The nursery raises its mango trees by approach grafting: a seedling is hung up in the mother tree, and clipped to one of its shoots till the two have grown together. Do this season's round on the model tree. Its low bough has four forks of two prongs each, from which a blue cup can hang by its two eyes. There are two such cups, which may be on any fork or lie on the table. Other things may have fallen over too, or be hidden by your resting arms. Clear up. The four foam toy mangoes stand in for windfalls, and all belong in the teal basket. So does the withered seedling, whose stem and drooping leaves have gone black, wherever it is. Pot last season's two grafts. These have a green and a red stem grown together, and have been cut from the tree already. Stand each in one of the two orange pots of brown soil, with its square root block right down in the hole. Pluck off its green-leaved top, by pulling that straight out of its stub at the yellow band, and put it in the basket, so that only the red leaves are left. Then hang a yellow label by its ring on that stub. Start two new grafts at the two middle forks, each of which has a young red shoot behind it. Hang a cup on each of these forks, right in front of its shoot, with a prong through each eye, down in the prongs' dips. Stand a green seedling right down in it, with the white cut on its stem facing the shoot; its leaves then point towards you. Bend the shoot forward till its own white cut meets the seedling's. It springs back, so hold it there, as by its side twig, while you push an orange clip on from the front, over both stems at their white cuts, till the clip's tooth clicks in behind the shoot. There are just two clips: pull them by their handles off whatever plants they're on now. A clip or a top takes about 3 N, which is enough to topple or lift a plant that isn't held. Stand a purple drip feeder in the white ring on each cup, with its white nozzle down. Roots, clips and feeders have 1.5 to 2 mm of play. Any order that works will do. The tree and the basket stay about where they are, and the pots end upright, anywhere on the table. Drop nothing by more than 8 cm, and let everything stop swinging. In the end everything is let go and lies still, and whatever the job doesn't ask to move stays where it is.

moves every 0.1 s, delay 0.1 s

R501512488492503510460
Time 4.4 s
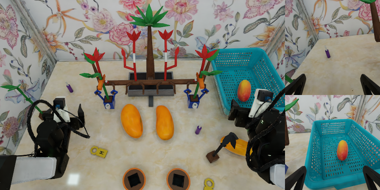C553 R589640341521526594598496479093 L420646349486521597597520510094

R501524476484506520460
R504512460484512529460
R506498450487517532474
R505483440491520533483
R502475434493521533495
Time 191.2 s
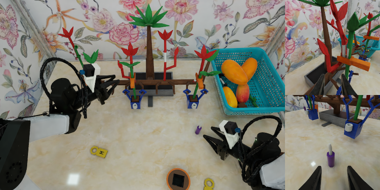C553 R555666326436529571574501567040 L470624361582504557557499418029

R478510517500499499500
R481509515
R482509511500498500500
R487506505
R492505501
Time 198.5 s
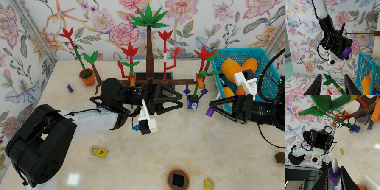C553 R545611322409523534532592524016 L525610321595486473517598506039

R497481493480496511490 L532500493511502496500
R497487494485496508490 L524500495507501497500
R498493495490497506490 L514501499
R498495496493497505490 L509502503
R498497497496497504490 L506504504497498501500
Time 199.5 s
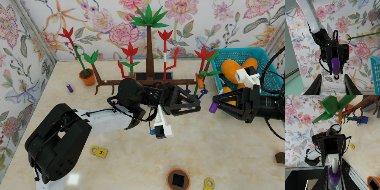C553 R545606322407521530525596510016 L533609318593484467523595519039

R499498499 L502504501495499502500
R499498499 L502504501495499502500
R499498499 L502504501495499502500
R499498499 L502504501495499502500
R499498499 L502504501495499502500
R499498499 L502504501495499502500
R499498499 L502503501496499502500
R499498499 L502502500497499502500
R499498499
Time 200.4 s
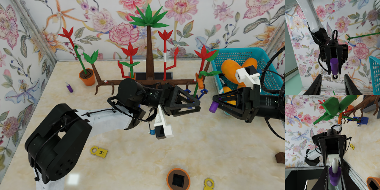C553 R545606322407521530525596510016 L533610318593484467522596517039

R499499499
L501498499
L501498499
L500497498
L500496498
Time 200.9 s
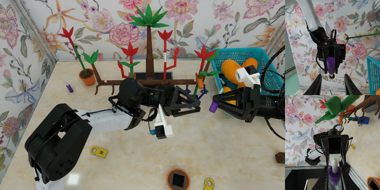C553 R545605321407520530524596511016 L533611319594485468521597515039

L500496498
L500496498
L500496498
L509492498500499497500
R501501501 L518489498498498495500
L525490496496499496500
L529493496494500497500
L524496497495500498500
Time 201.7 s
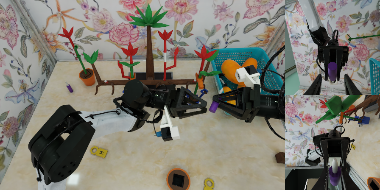C553 R545605321406520530524596511016 L539609316593481468523596512039

L520497498496501499500
L513498500497500499500
L508498502
L504499503
L503500503
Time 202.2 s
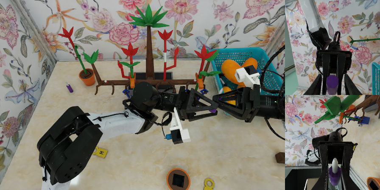C553 R545606322406520529524596511016 L544608314593480468524597509039

L501499502500500500500
L499499500
hold
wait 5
L500499499501501500460
L500499499501501500460
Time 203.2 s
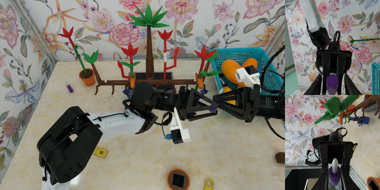C553 R545605322406520529524596511016 L544608314593480469524597509018

L500499499501501500482
L500499499501501500485
L500499499501501500485
L500499499501501500484
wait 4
R500499500500500500520
R500499500500500500520
R500500500500500500517
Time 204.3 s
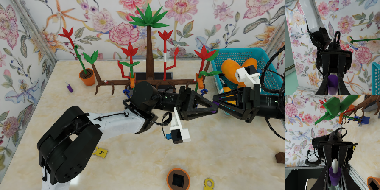C553 R545605322406520530524596511034 L544608314592480467524597509016

hold
hold
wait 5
R506502480499498500500
R513504461498494500500
R533500479505499497500 L497498508492495501490
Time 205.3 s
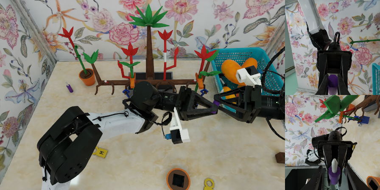C553 R547606319407520529525596512035 L544608314592480467524597510016

R546496503511503494500 L494496514485491502490
R535516508519502487500 L489501516477488505490
R515535502525497480500 L484504516472487507490
R492548499528494476500 L478503516469485507490
R486550508532494474500 L476503517468483506490
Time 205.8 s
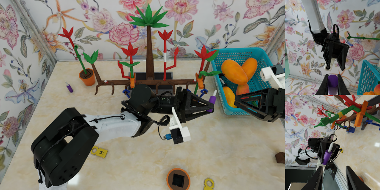C553 R560612322411527537539587530035 L541611317597482483516598488016

R479548518536495475500 L474507517467482505490
R476546527539496477500 L474510518466481504490
R469549531537499482500 L473512518466480503490
R466549534537501486500 L471513518467479502490
R462545533533505491500 L469512518468478500490
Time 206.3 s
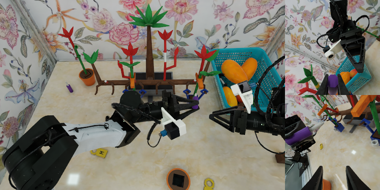C553 R547635325414535538552558563035 L533616322599490512515587453016

R460542534531507495500 L468513518468477499490
R455545532523508499500 L468514516469477497490
R451546529518508502500 L468515513469477497490
R454536532514508504500 L467516513471476495490
R460523535513508506500 L465515513472475494490
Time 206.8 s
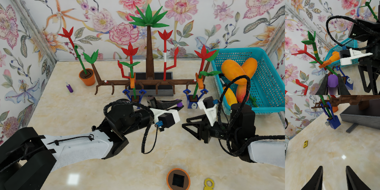C553 R529661332415534541553545572035 L522621328591502542531564430016

R473505533513509507500 L463515513473473492490
R481496529511508506500 L463516512474473492490
R491490519509506505500 L461516512476472490490
R496491512505505503500 L460516512477471490490
R499493507503504502500 L459517512479470489490
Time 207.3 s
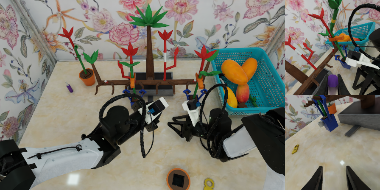C553 R521665339416526547554541574035 L510627335571515568560538429016

R500496505502504501500 L458516511481469489490
R501498504501504500500 L460515514484468488490
R503499504501503500500 L461514516486467487490
R503500503500503500500 L459512518489466487490
R502499503500503500500 L458510520491466487490
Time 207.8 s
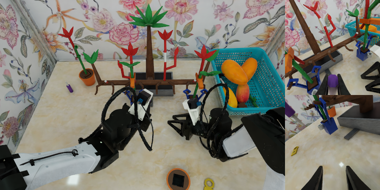C553 R521664340416525548554540574035 L497633342542525587587516453016

L463507524494468487490
L467506526497470488490
R501500502 L475505526499475490490
R501500502 L478505527500479492490
R501500502 L485499522502485493490
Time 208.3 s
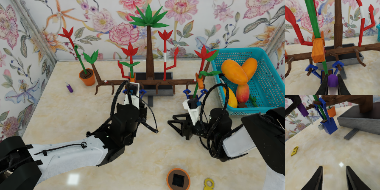C553 R522664340416525548555540573035 L488636352513528595599503485016

R502499502 L490495517504490493490
R502499502 L494494510504494495490
R501499501 L497493506503497496490
L499493504503499497490
L500492503503500497490
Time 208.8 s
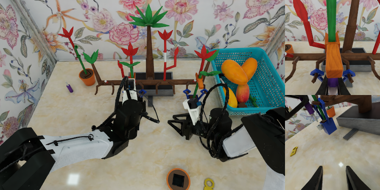C553 R522664340417526549555540573035 L486637356506527596600500494016

R501499501 L500498499501501499490
L499502496500501501490
L499502496
L499502496
L498502497
L498502497
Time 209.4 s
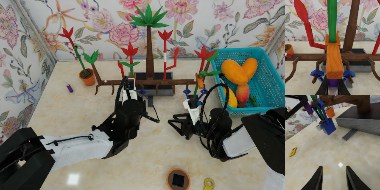C553 R522664341417525550556540572035 L486637356506527596600500494016

L498501498
L499500498
L499500498
L499500498
L499500498
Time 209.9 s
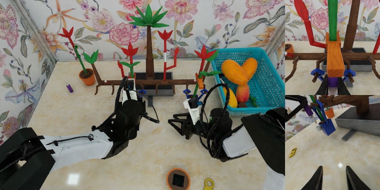C553 R522664341418525551557540572035 L486637356506527596600500494016

L499500498
L499500498
L498500498
L499500498
L499499498
L500497499
L500497499
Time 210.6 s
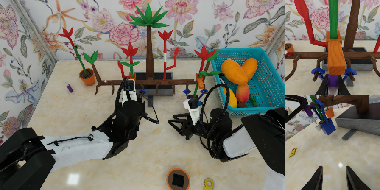C553 R522664341418525551557540572035 L486638356505528596600500494016

R500499501 L499498498500500497490
R501499501 L498499498499500495490
R501499501 L499506498498500496490
L500512499497500499490
L501513499497501500490
L501515499496501501490
L500512500498500501490
